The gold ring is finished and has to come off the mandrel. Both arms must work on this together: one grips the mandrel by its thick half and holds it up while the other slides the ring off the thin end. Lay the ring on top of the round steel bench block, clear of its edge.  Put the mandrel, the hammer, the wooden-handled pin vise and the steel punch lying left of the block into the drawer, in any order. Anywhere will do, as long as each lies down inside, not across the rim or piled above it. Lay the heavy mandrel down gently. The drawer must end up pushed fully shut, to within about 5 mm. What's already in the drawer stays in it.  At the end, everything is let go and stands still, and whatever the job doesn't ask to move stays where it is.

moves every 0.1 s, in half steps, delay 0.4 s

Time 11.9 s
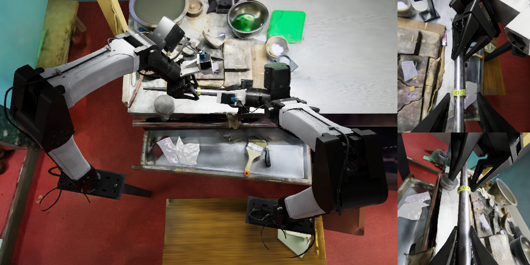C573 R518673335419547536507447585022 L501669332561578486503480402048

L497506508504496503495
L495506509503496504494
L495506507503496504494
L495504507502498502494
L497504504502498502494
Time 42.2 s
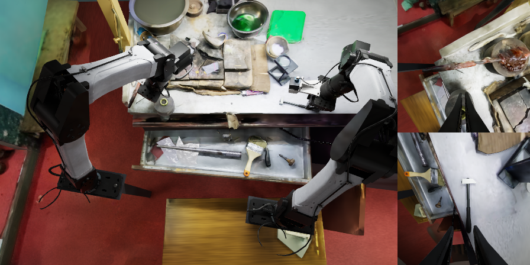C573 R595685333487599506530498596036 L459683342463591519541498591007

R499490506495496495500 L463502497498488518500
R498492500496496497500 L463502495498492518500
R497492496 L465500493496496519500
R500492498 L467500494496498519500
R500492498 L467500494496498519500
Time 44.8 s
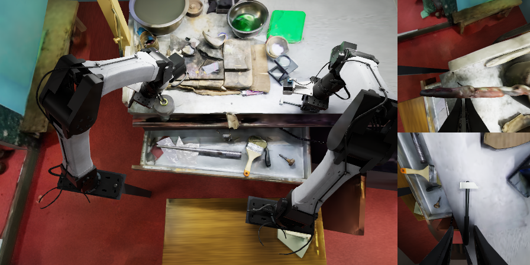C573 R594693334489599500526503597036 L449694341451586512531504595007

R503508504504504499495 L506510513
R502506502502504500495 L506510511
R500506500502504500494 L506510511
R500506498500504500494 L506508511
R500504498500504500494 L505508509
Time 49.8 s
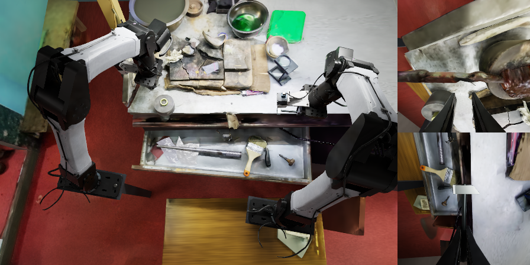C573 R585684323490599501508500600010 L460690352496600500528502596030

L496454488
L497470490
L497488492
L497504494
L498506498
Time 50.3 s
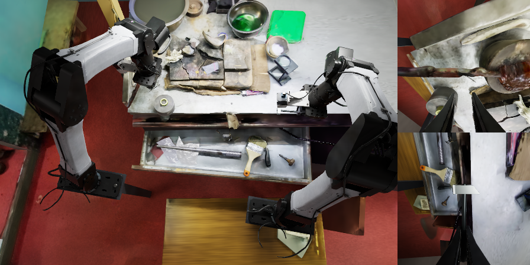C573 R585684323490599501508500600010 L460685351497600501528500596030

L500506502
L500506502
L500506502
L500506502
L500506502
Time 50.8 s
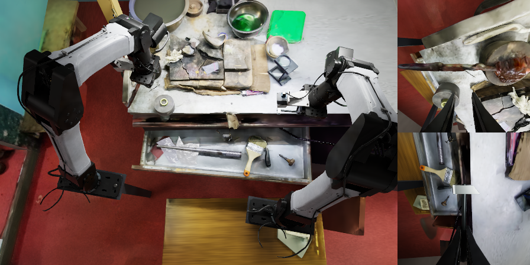C573 R585684323490599501508499600010 L459683350497600501528500596030

L500506502
L500506502
L500506502
R479502491 L504504497500514500500
R459502481 L509502493498528500500
R437504466 L513502490498542500500
R424500456 L516500486498550500500
R422492456 L516500486498554502500
R422490460504508499500 L514498486498554502500
R422494458504508501500 L511498489498556502495
R424498458502510502500 L509498491498556502495
R426500455502510502500 L505496493498556502500
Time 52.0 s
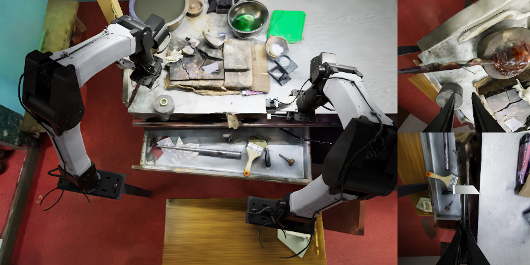C573 R574686318490599499504501600010 L461683349497600501547501588030

R424498458502510502500 L503496496498556502500
R424500458502510502500 L502496498498558502500
R424498458504510501500 L502496500499558504500
R426500457504512501500 L502496502501558504500
R426500457502512502500 L503496504501558504500
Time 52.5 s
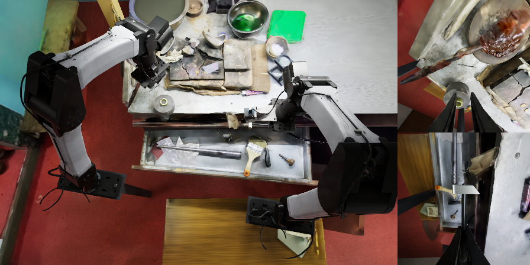C573 R558686311489599499503501600010 L463683348497600501572502569026

R428506459502512502500 L501498506501558504495
R430510461502512502500 L501498508501558504495
R432520460502512502500 L501500508501558504500
R433524464504512501500 L499500508501556504500
R446524475504514501500 L499502508501550504500
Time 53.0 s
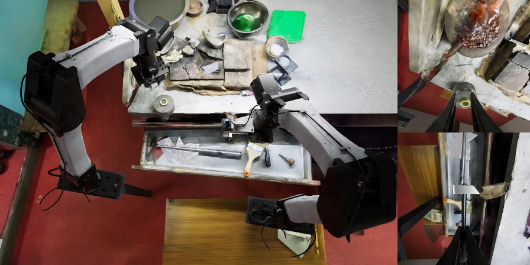C573 R541686303489599499502501600010 L463683348496600501591503542024

R459526483504514501500 L499502508501542504500
R464540487504512499500 L499500510503544504500
R459558481502510498500 L498500512503548504500
R459574479502508498500 L498500514502552502500
R462580485504508499500 L500500514504554501500
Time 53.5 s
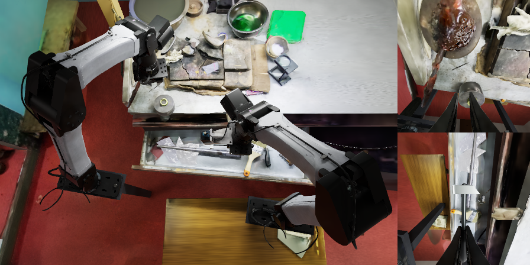C573 R528690296488599499503502600010 L463683348496600502599504515022

R471582496508510499500 L502502516504556501500
R474584503508508501500 L500502518504556501500
R479586509510508501500 L500502518504556501500
R483586512510508503500 L498502518504554501500
R488586514510506503500 L498504518506554501495
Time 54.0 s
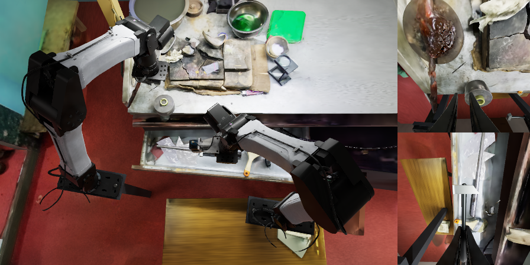C573 R520702291489599496504504600010 L463683349496600503599505486022

R488586514510504503500 L499504520506554501495
R488586514510504503500 L498504518506556501500
R487586512510502503500 L496506517504556501500
R489582511510502503500 L496506515504554499500
R491572511510504503500 L496506513504548499500
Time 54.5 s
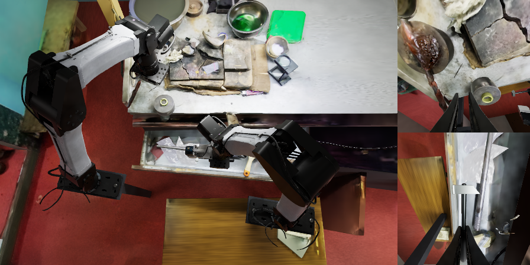C573 R517719290490599496507504600010 L463683350496600504589506455018

R491556511510504503500 L495506511502540500500
R492544513510504503500 L497506508502536500500
R492534513510502503500 L499504508504532499500
R492530515510502501500 L501504508504530497500
R494526513508502501500 L501506506504526497500
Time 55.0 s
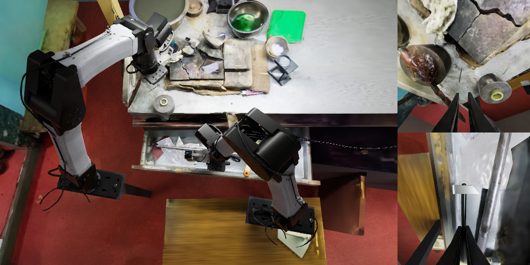C573 R515736290490599496507504600010 L462683352497600507571507430017

R495522511508502501500 L499504506502522498500
R499520508506502499500 L499502506502522498500
R501518506506502499500 L499502508504522497500
R503518506506502499500 L501502508504524497500
R503516504506502499500 L501502508504524497500
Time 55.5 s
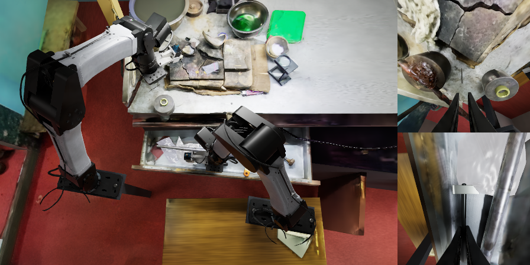C573 R514744291489599498507502600010 L462684353497600507556508418017

R504512503 L501502506501518496500
R504508501 L501502504501510496500
R506506501 L502502502501506496500
R508506499
R508506499 L502502502
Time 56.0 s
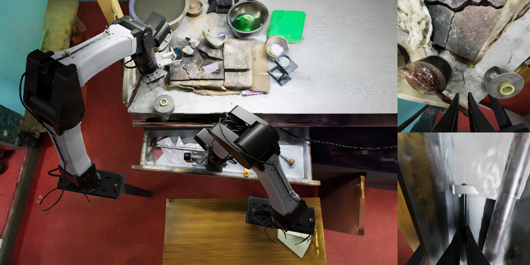C573 R513746291488599499507502600010 L462684354498600508546508412017

R508506499
R508506499 L502498502
R508504497 L502494502
R508504497 L504494501
R508502497 L504492499
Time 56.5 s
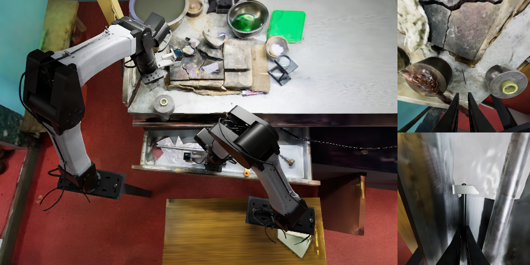C573 R513747292487599500507501600010 L461685354498600508543509410017

R507502495 L502494500
R507502495 L502494500
R507502495 L502494500
R505502495 L500494500
R505502495 L500496500
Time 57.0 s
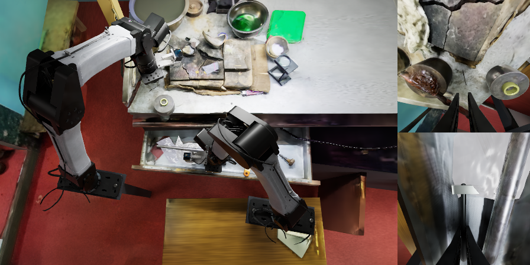C573 R513747292487599501507500600010 L461685354498600509543508410017

R505502495
R506500497
R504500497
R504500497
R504500497
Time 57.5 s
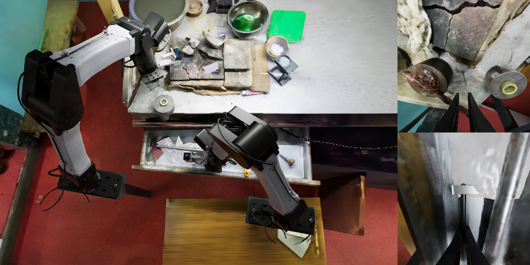C573 R513747292487599502507499600010 L462684354499600509543509410017

R504500497
R504500497
R504500497
R504500497
R504500497
R504500497
hold
R504500497 L498530502
L499560504498498500500
L499566504
L501574508
R504500497 L503580510496500499500
L503578508
L503568508
L503548504
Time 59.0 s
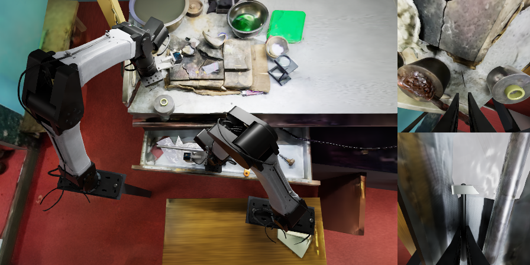C573 R513747292487599502508499600010 L461689354499600509543508410017

L504534503
L502528502
L500528498
R504500497498500498514 L499528496496500503495
R504500497498500498509 L499528496496500503495
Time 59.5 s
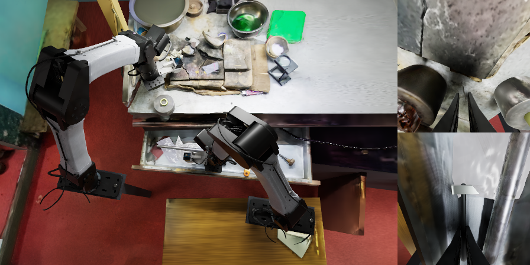C573 R513747292487599502508499600010 L461697355500600508544507410017

R496500501 L497524494496500503495
R478498515503500510500 L497516496496500503495
R474496518506500511500 L500508498498500500495
R474496518505500509500 L498508498498500502495
R476496513503500510500 L496506501500500502495
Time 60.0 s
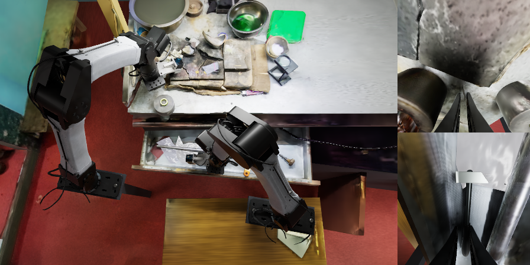C573 R517747290493600499508501600020 L461699355500600508544507410012

R478498513503500510500 L496506501
R485498510503500508500 L498506502
R492500503 L498506502
L498506500
R500480498 L498488500500500502507
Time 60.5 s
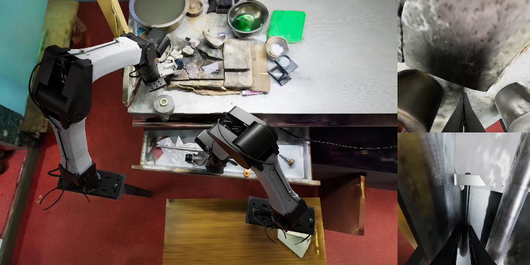C573 R515747291491600500508500600020 L462699354501600507544505410002

R502460498 L498470500
R506428497 L498436498
R506400499 L498400500
R514404498500500500504 L501386496502502500500
R525426493 L505384489
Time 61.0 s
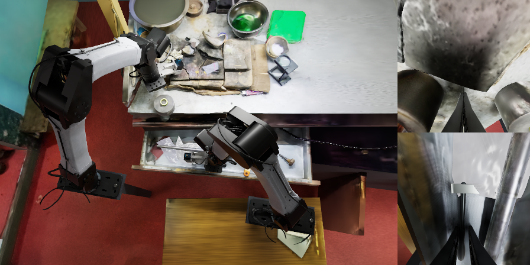C573 R514747292488599501508500600020 L462699354501600507544506410002

R544454484495500493508 L505396473502508498500
R556466481493500491506 L505404465502510498500
R564458483495498495513 L513418446501518496500
R569446491497498496510 L523428430503524496500
R574436492500496498520 L527440414501528496500
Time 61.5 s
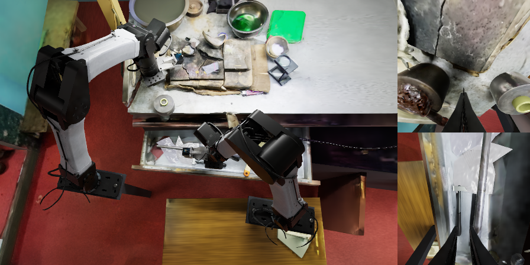C573 R514732293486599503508498600025 L461690354499600505543505410002

R575434490500494498516 L526454406499530496500
R575440484498494498508 L525460412499530496500
R578442480496492497516 L525464414499530494500
R580444477496492497515 L529462415501530492500
R578446476496492497508 L530462417501528490500
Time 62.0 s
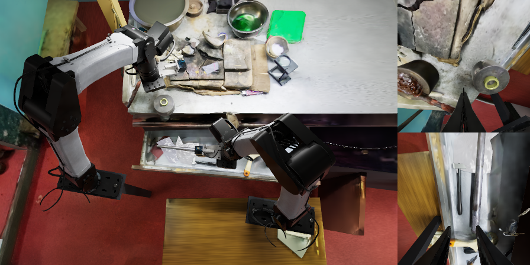C573 R526723293487599503511498599052 L465685342499600504530504405002

R577446472493492495516 L534462419500528488500
R575448470493490495516 L532464423500528488500
R569454469491490495508 L531466427498526488500
R552464469492490497500 L525466442498520488500
R541470470492490497512 L522466453498516488500
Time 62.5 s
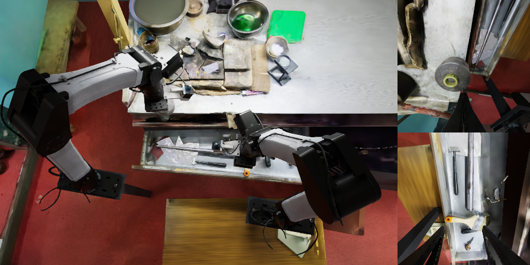C573 R539713294487599505512497599070 L468685327497600502513502401002

R533470475494490499512 L519466457500512488500
R530470482496492499507 L519466459501512490500
R525470489498494500500 L517466463501510490500
R519472491 L516466470499508490500
R515474494 L511466472499506490500
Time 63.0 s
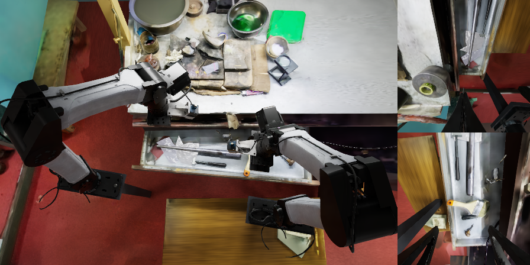C573 R551706292489599502511499599090 L472685316498600500498500400002

R515474494 L510466470498506488500
R516476496 L510466468499506490500
R516476496 L512466470499506490500
R510478497 L511466478499504490500
R504482497 L508466483499502490500
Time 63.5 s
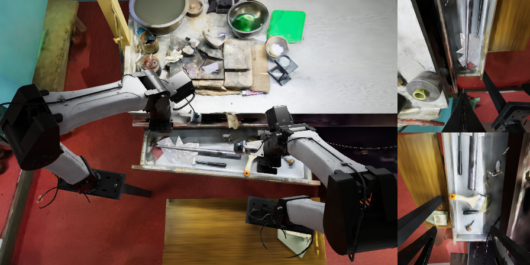C573 R555703290489599501509500600094 L474685311498600500492500400002

R502484498 L506466487499500490500
R502486498 L504466487499500490500
R502486498 L504466487499500490500
R502486498 L504466487499500490500
R502488500 L504472487499500492500
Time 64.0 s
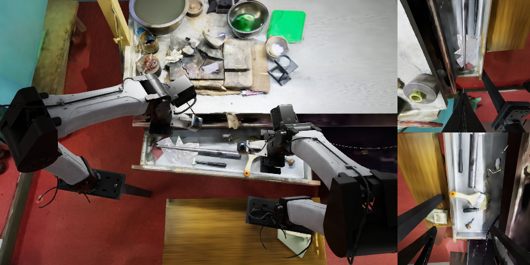C573 R557702290489599500508501600094 L475685309498600500489500401002

R502492500 L501482490
L499492492
hold
hold
L504496503
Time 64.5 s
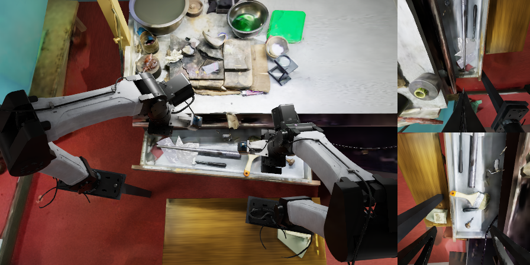C573 R557700290489599501508500600094 L476682308503600500489501401002

L504498503
L504498503
L504498503
L504498503
L504498503
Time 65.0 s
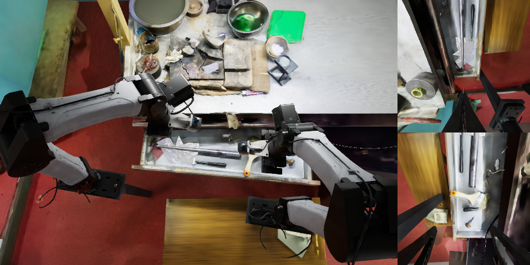C573 R557700290489599500508500600094 L475681307502600499489499401002

L503498504
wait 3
L511526489
L519552475
L520566469
L516582466
L518590467
L520596467
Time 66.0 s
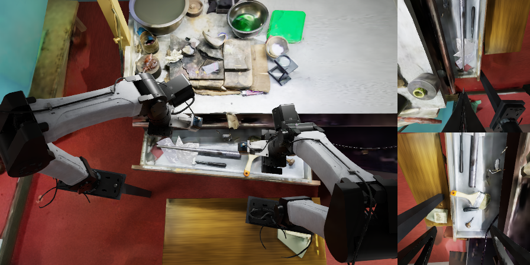C573 R557700290489599500508500600094 L478682306505600500488501401002

L520598467
L519598473
L517600478
L514602482
L512604486
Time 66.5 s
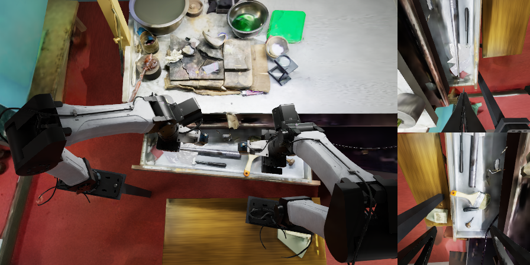C573 R557700290489599500508500600094 L482696298503600499487499401002

L509604491
L505604493
L501606496
L498608498
L496604501
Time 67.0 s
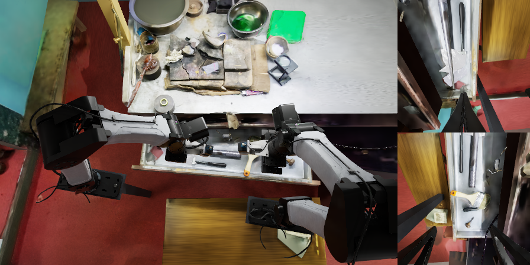C573 R557700290489599501508500600094 L485711294503600499488499401002

L496604501
L494604501
L494596501
L496578501
L501560504
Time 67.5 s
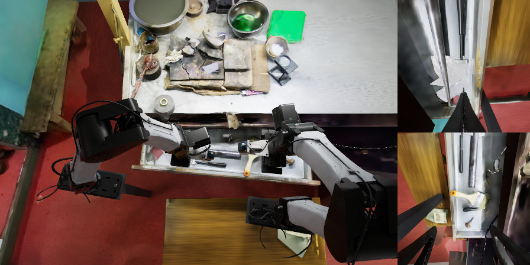C573 R557700290489599501508500600094 L487731293503600499489499401002

L503538504
L496526503
L488518500
L484518498
L481518496501500506514
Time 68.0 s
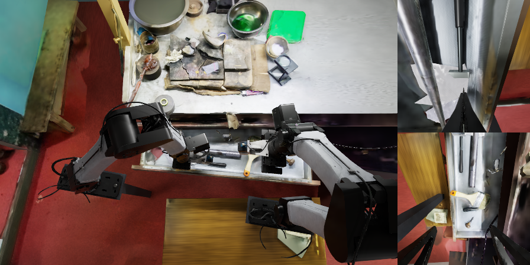C573 R557700290489599501508500600094 L488744293504600499489499401002

L479518497501500506512
L479516497501500506507
L483512496
L487508496
L490504497
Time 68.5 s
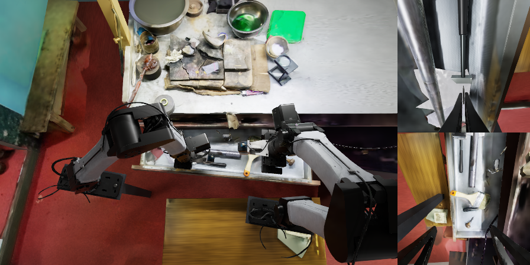C573 R557700290489599501508500600094 L489744294505600499489500401010

L487454496
L485402494502500502500
L485392490510500501500
L495402491518498496500
L475440481528496498500
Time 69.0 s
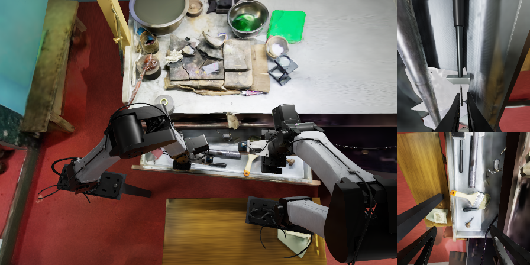C573 R557700290489599501508500600094 L486746293503600499489499401014

L448466473537492505500
L446474475547488504495
L465472482554486495495
L479472491557484488500
L479472493559482486500
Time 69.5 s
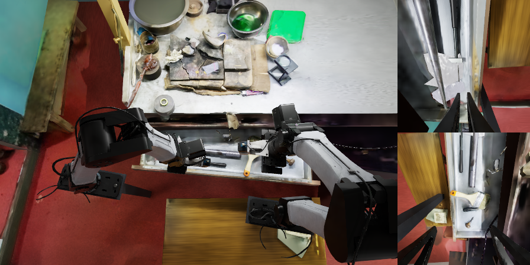C573 R557700290489599501508500600094 L480732287501600510487510401014

L477472495561482486500
L473476493561482486500
L462486499561480492500
L454492506562480496500
L465494511562480494500
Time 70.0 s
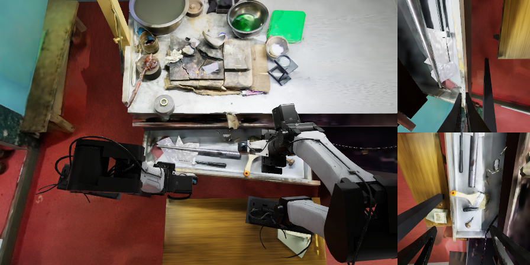C573 R557700290489599501508500600094 L471730279501592540488540409009

L474494514561482492500
L476496517562484494495
L475498521562486496495
L477500525564486498500
L477500527564488500500
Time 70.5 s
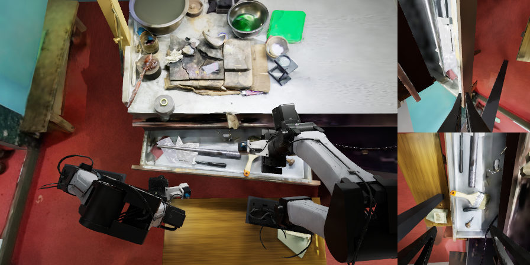C573 R557700290489599501508500600094 L465733275499573568494568427009

L481496527561492500500
L483486526555494503500
L485476524549496506500
L490468519539498507500
L490466517533500508500
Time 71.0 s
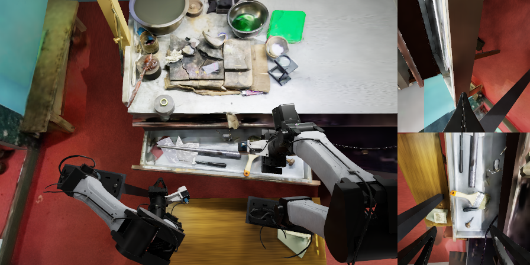C573 R557700290489599501508500600094 L463743275494548588501588452000

L494468515532500510500
L492474513534500512500
L494478513534500512500
L491476511532500512500
L493466511526502513500
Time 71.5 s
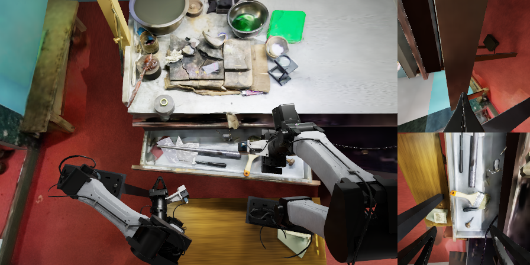C573 R557700290489599501508500600094 L461746277491532594505595469000

L497462508520502514500
L501460506516504512500
L501462504514504512500
L499466504512504513500
L499468504512502513500
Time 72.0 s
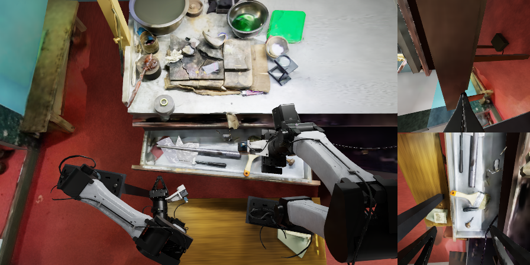C573 R557700290489599501508500600094 L460748278490521597506598479000

L501472504510502513500
L498476502508502511500
L498484502505500507500
L498490502
L500496500
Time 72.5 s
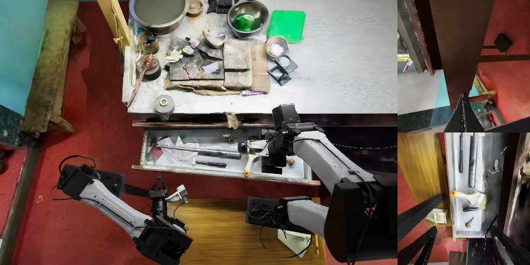C573 R557700290489599501508500600094 L460746279490518598504598483000

hold
hold
hold
L501502508
L502502518
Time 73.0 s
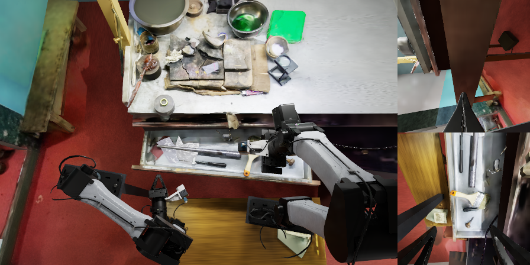C573 R557700290489599501508500600094 L460744279490515598500599485000

L505502524
L504504530
L509508535
L513508539496502497500
L518508558495502495500
L521506586497502494500
L522506588499504494500
